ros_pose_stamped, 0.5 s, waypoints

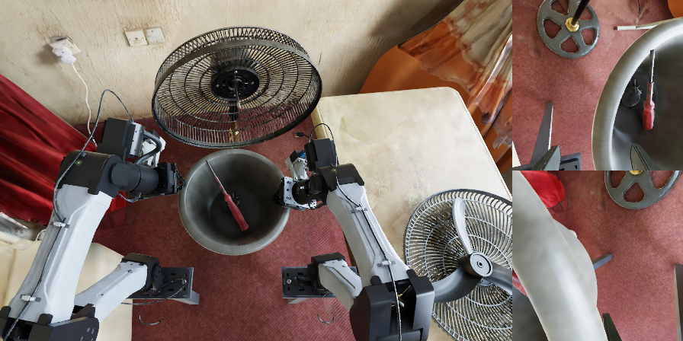R 191 -113 128, 15 53 -83, 2 -85 -53, 20. L 196 153 211, 30 -31 -90, 1 -94 33, 58. Camera -99 -42 842, 47 -1 -88, -1 -100 1
right_pose: {position: {x: 0.1912, y: -0.1131, z: 0.1276}, orientation: {x: -0.958, y: 0.009, z: -0.075, w: 0.278}}
right_gripper: {position: 0.0201}
left_pose: {position: {x: 0.1957, y: 0.1527, z: 0.2112}, orientation: {x: 0.974, y: 0.030, z: 0.149, w: 0.166}}
left_gripper: {position: 0.0575}

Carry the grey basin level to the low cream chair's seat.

right_pose: {position: {x: 0.1920, y: -0.1121, z: 0.1209}, orientation: {x: -0.959, y: 0.020, z: -0.055, w: 0.278}}
right_gripper: {position: 0.0000}
left_pose: {position: {x: 0.1881, y: 0.1128, z: 0.1271}, orientation: {x: 0.962, y: 0.019, z: 0.068, w: 0.263}}
left_gripper: {position: 0.0567}
